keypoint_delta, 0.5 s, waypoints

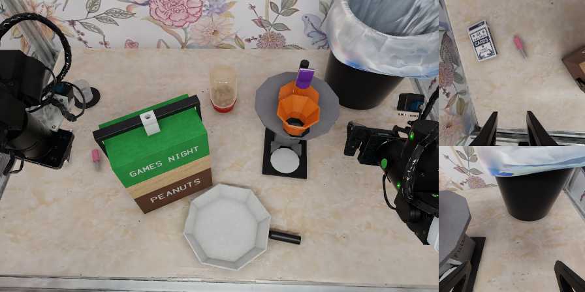R 313 553 361, 3 45 89, 99 10 -8, 95. L -331 514 290, -19 95 26, 95 25 -20, 34. Camera 710, -2 86 51, 100 2 0

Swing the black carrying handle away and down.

R500500500 L560428396476452599514415618
